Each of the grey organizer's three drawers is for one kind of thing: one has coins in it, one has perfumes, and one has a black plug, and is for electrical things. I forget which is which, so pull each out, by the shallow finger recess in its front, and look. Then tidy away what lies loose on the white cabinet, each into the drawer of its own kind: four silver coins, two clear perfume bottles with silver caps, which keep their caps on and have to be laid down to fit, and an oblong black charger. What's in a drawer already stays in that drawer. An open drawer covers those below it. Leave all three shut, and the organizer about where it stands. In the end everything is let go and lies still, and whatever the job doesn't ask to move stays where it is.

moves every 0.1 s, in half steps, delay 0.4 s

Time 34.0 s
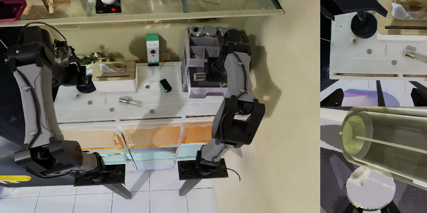C558 R555659384482590539504541409037 L425635359497590544600499508092

R486496476
R486496476
R486494476
R486496476
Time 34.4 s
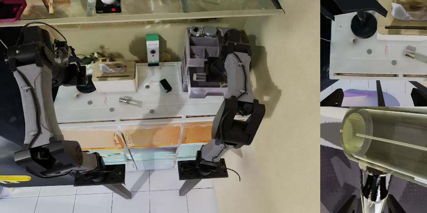C558 R554658384481590540504541409042 L425635359497590544600499508092

R486496476
R486496476
R486496476
R486496476
R488496479
R492498483
R495504485494500501500
R499506490494500499500
R499506492
R499506492
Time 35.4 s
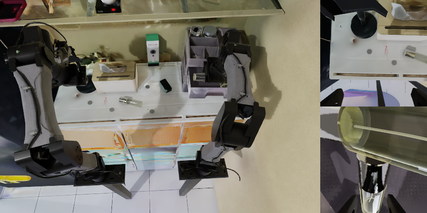C558 R553657383481589541504542409042 L425635359497590544600499508092

R501506494
R501504494
R503504494
R501504494
